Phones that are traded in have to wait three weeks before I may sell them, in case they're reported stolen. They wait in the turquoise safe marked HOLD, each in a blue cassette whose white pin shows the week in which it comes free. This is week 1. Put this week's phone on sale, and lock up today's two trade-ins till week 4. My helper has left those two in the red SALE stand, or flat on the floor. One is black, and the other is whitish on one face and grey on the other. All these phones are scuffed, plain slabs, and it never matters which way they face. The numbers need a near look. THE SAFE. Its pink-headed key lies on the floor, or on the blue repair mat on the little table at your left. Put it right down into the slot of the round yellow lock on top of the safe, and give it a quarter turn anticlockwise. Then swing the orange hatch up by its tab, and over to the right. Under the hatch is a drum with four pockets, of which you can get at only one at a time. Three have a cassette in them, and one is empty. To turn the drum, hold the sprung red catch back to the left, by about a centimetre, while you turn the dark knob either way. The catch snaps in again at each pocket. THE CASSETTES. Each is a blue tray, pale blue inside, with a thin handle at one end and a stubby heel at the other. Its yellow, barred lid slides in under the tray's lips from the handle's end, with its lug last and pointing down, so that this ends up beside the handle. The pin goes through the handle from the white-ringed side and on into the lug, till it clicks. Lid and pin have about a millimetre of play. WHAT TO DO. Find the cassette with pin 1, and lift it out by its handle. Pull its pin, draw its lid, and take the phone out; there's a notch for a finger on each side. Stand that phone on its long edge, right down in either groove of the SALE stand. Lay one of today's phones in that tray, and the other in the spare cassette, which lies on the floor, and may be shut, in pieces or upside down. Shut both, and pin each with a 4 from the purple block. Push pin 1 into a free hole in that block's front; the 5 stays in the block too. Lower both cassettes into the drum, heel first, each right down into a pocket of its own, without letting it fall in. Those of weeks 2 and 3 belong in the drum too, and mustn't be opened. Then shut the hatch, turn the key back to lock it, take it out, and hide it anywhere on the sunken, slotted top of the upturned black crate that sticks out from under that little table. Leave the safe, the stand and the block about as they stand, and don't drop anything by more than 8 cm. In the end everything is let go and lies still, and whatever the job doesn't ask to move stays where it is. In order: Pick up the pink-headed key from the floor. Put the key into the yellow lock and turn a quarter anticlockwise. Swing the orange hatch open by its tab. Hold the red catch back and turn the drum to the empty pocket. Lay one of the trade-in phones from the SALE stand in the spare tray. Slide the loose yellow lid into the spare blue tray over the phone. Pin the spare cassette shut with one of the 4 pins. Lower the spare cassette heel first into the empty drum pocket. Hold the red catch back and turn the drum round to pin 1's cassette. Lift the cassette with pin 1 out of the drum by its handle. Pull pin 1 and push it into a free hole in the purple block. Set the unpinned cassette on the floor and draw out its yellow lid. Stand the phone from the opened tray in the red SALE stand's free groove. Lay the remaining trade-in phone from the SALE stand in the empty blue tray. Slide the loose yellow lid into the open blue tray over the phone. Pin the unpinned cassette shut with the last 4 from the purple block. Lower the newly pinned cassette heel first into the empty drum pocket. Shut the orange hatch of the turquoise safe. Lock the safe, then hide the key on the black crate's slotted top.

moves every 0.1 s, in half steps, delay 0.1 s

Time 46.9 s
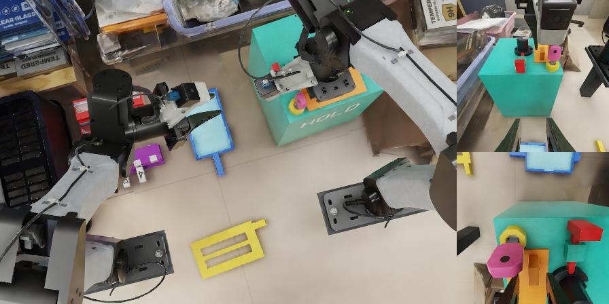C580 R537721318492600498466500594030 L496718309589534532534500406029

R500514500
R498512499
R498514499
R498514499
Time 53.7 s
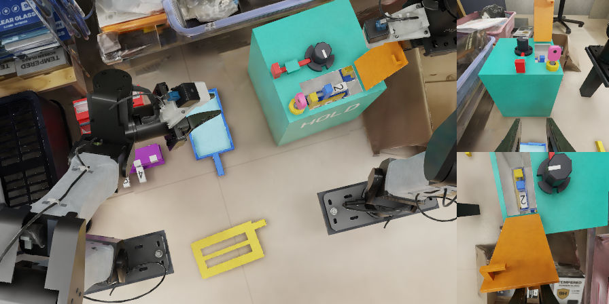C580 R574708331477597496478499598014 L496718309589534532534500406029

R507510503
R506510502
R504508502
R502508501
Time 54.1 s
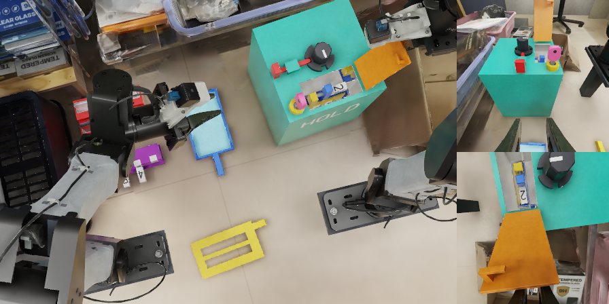C580 R575709331479598496478499597013 L496718309589534532534500406029

R500508500497504501515
R500506500497504501515
R494504493497502503509
R492500488
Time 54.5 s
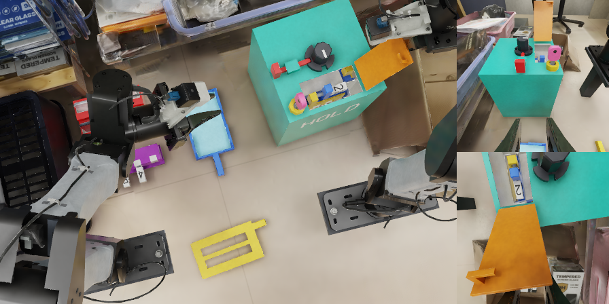C580 R576710333481598498479498598027 L496718309589534532534500406029

R492500488
R493500491
R493500491
R495500491
R494498493
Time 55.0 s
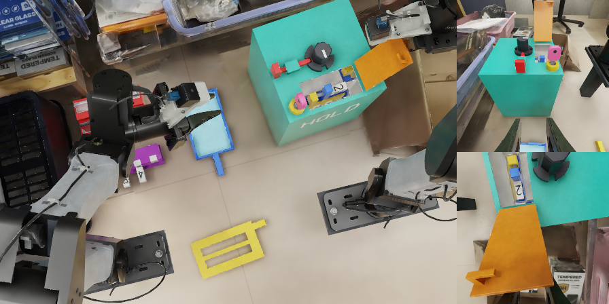C580 R576710332481598497480499598027 L496718309589534532534500406029

R495498496
R496498498
R496498498
R498496499
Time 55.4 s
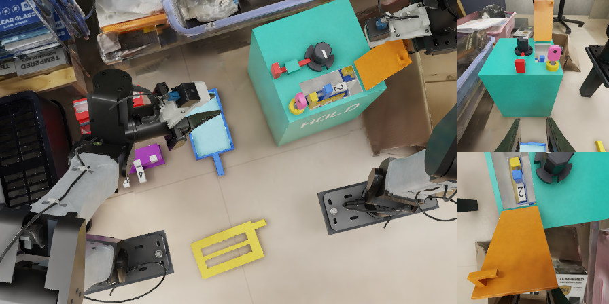C580 R576710332480598496480500598027 L496718309589534532534500406029

R498496499
hold
hold
hold
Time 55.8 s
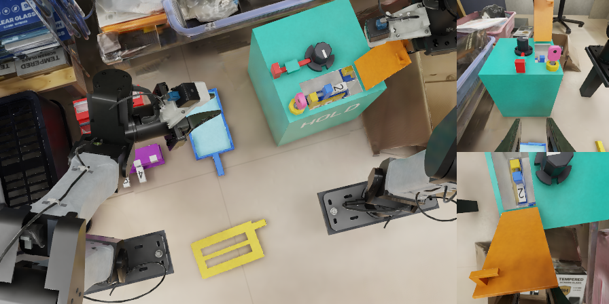C580 R575710332480598496480499598027 L496718309589534532534500406029

hold
R502494501 L525502519499500497506
R504490502 L547506537500500496506
R507484505 L563510550498500495500
R507484509 L548502542496498494500
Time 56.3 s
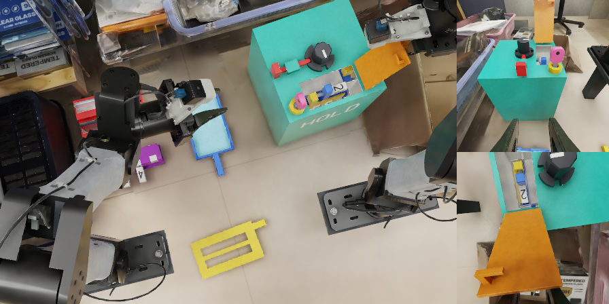C580 R575710330479598495479501598027 L500720311589532531532502405034

R508478516505504498500 L548498546496496494507
R506472522505508498500 L559498551499496493507
R506468522505510498500 L566500556499496493500
R494460530502526496500 L564506549498496495500
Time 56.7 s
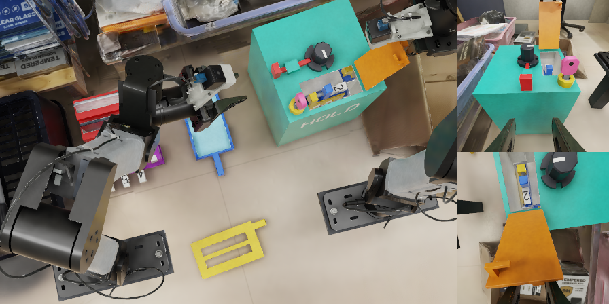C580 R575708330479598494479501598027 L509721318591529531532501405040

R480452537500540496500 L565508542497496497500
R469448543500550496500 L546502530
R463452543495556496500 L526496522
R457462536493562495500 L513490516
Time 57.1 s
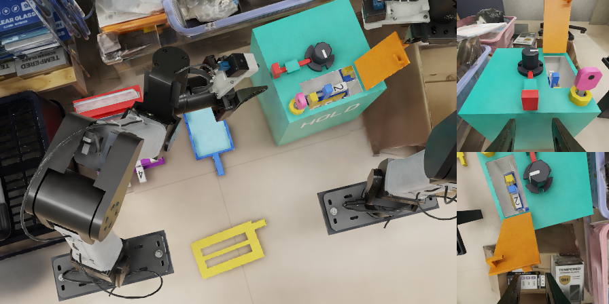C580 R572700333480598498494501600027 L516724322591529531532499405040

R453470530492564494500 L512488514
R446482516490564494507 L512490512
R443490511488564493507 L513490510
R437504500486564492510 L510492508
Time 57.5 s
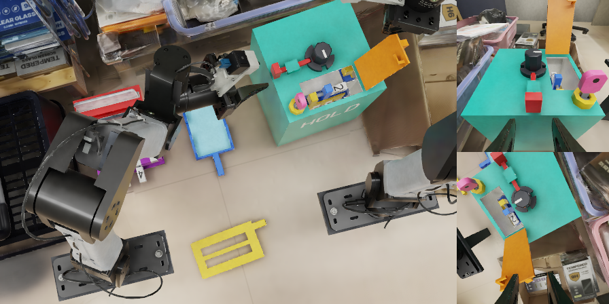C580 R562695335481598499519505598032 L517724324590529532533499406040

R435512490487564490507 L505496504
R456512492489550491500
R456520486489550489507
R451526482491548490507
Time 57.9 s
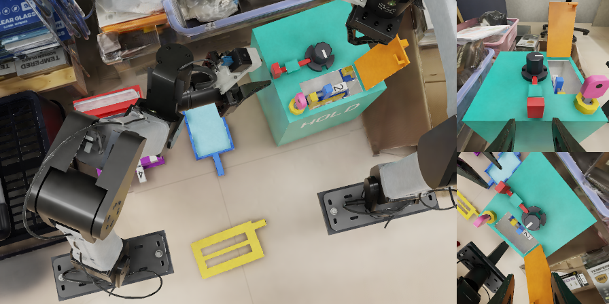C580 R551697332483598494541513590042 L518723324590528532534499406040

R452528480491544490500
R452526480491548490500
R449528483491554490500
R452528484492558488500
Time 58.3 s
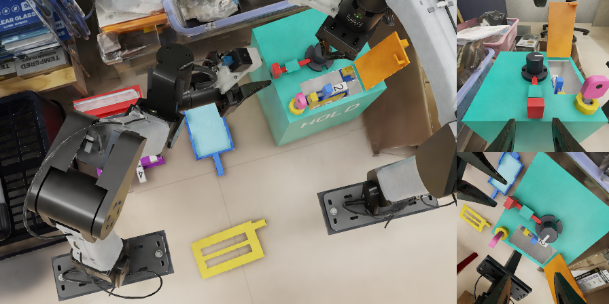C580 R542701327485598491557516580046 L518723324590528532534499406040

R461526490494562489500
R477520499496564488500
R489516506498566488500
R502512516501564487500
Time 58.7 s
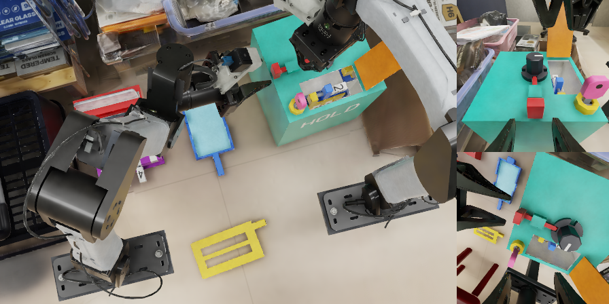C580 R535705324486598489576518562046 L518723324590528532534499406040

R509510519503564488500
R514508523504562486500
R518506525504560486500
R521506528506560485500
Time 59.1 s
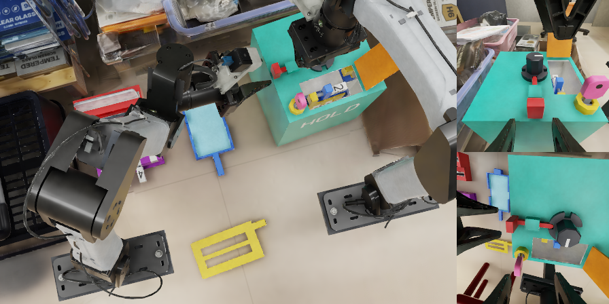C580 R535707325487599491591515538046 L518723324590528532534499406040

R521508528506560485500
R524508530506562485500
R527508529506562485500
R526508530506562485500
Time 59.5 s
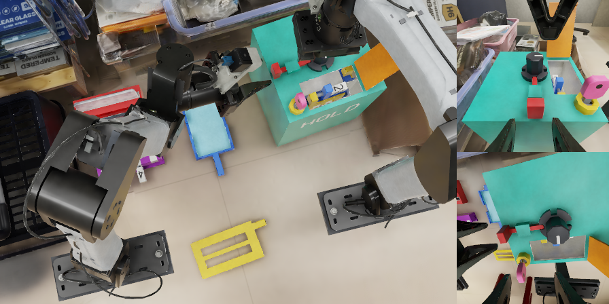C580 R536707327490599495599511512046 L518723324590528532534499406040

R526510530504562484500
R526510530504562484500
R527512533504562484500
R525516534504560484500
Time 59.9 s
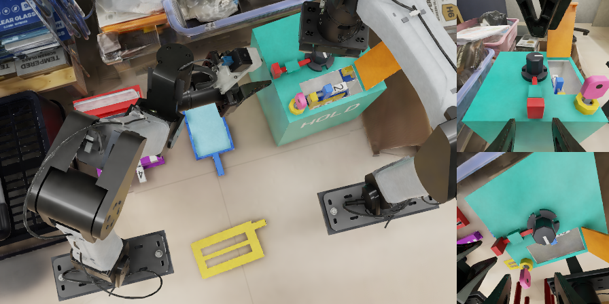C580 R539707328493600497599506485046 L518723324590528532534499406040

R525522534504558484500
R520528530504542486500
R519530523503528488500
R516532518502518490500
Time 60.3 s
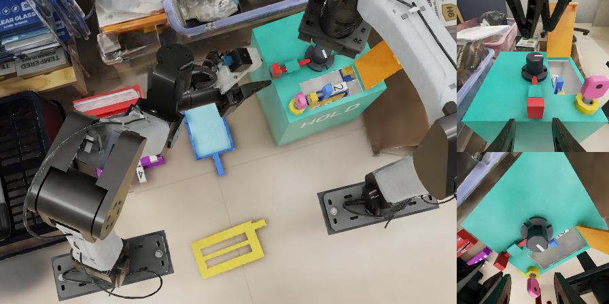C580 R540709331495600499593504464046 L518723324590528532534499406040

R515532517502514490500
R513530516502510490500
R514530514502510490500
R514528514501508492500
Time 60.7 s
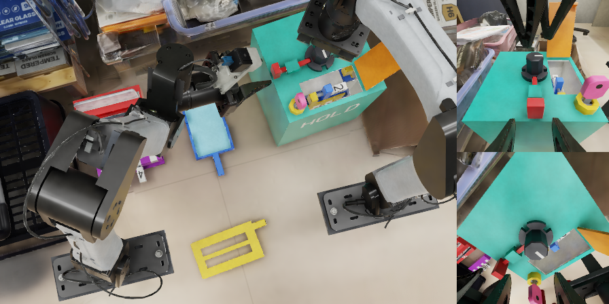C580 R541712331496600500592504460046 L518723324590528532534499406040

R514522514501508492500
R513516516501506492500
R513514516501506492500
R511514515501506492500
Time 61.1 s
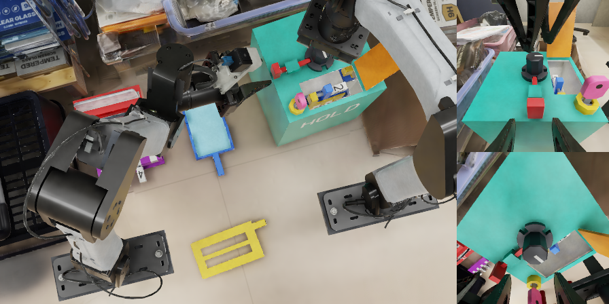C580 R541714331496600499591503459046 L518723324590528532534499406040

R511512515501506492500
R511514515501506492500
R509510515501504492500
R509504510502504494500
R504500506
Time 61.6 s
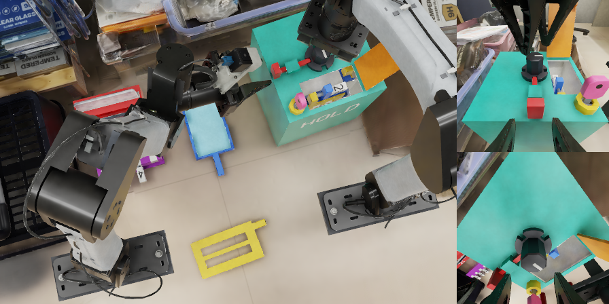C580 R542715332499600499591500457046 L518723324590528532534499406040

R502498505
hold
hold
hold
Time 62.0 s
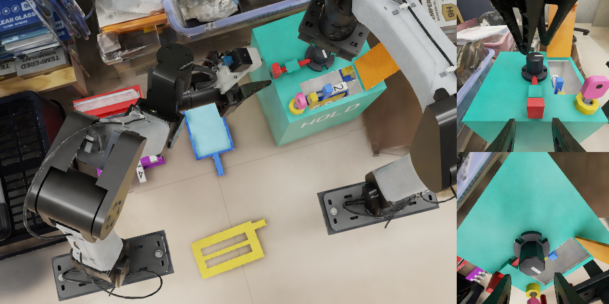C580 R543716333500600500590500456046 L518723324590528532534499406040

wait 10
R498508499 L508500501
R496518498500498500500 L517502501
R498526495 L522504505
R501532487494498498500 L522508509
R502526486494498498500 L513508510
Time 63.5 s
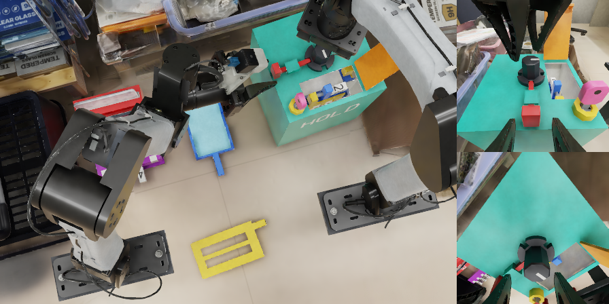C580 R542717335499600502590502456046 L521723324591527530532500405040

R502524486494498498500 L511508511
R501524487494498498500 L511508511
R501524487494498498500 L512508512
R501522487494498498500 L510506508
